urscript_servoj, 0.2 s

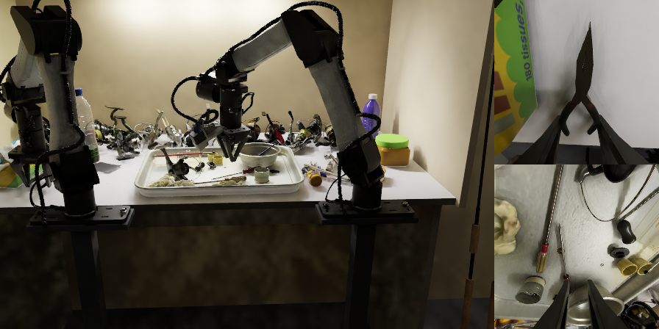R joints 49 117 88 -56 4 -70, 274 -15 58, 11 2 -99, 87 48 10, 25. L joints 39 92 47 -43 -1 40, 194 473 23, 2 3 -100, -1 -100 -3, 49. Camera -938 -5 470, 94 -4 -34, -5 -100 0
servoj([0.8492, 2.0374, 1.5295, -0.9770, 0.0658, -1.2265]) # right
rq_move(187) # right
servoj([0.6893, 1.5970, 0.8227, -0.7580, -0.0090, 0.7008]) # left
rq_move(121) # left

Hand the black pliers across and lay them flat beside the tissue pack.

servoj([0.8488, 2.0464, 1.4963, -0.9810, 0.0798, -1.2448]) # right
rq_move(185) # right
servoj([0.6998, 1.6052, 0.7848, -0.7665, 0.0006, 0.6937]) # left
rq_move(237) # left
